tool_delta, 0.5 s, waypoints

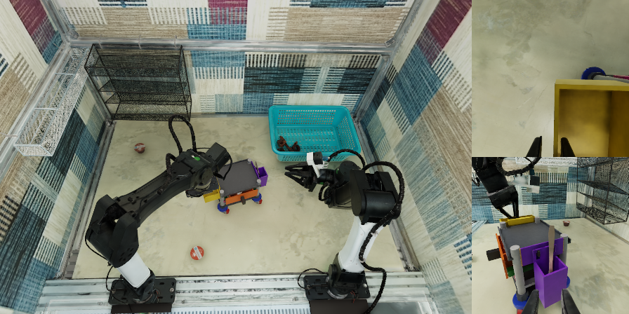R 193 817 513, -99 -2 17, 17 1 99, 20. L -107 833 454, -12 94 31, 95 1 32, 15. Camera 982, 1 82 57, 100 -1 0

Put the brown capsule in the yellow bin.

R500500500500500500500 L551475467500503496552
